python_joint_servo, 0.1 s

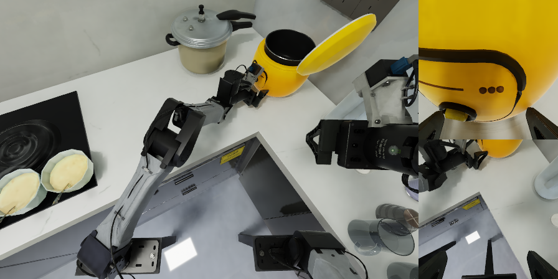R joints -3 53 74 -77 0 0, 202 -239 285, 55 -2 -83, -4 -100 -1, 92. L joints -33 161 118 32 21 4, 570 -210 53, 58 -80 -18, -81 -59 0, 92. Camera 61 1 562, 46 -2 -89, -2 -100 1
right.servo_j([-0.054, 0.926, 1.291, -1.350, -0.007, -0.003])
right.gripper.move(0.092)
left.servo_j([-0.574, 2.804, 2.065, 0.550, 0.360, 0.068])
left.gripper.move(0.092)

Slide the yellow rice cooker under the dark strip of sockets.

left.servo_j([-0.609, 2.910, 2.280, 0.477, 0.326, 0.060])
